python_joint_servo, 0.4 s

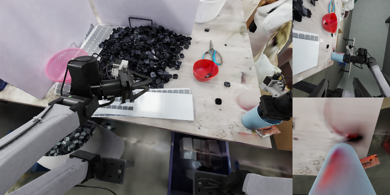R joints -27 93 66 -63 1 -26, 248 -353 78, -2 1 -100, -1 -100 -1, 4. L joints -5 66 31 7 57 -67, 279 65 187, 39 -88 -27, 13 -24 96, 44. Camera 56 5 553, 43 13 -90, 13 -99 -8
right.servo_j([-0.465, 1.627, 1.147, -1.098, 0.014, -0.459])
right.gripper.move(0.004)
left.servo_j([-0.092, 1.153, 0.537, 0.123, 1.001, -1.164])
left.gripper.move(0.044)

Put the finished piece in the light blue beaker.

right.servo_j([-0.465, 1.629, 1.131, -1.072, 0.012, -0.467])
right.gripper.move(0.000)
left.servo_j([-0.093, 1.153, 0.540, 0.121, 0.998, -1.161])
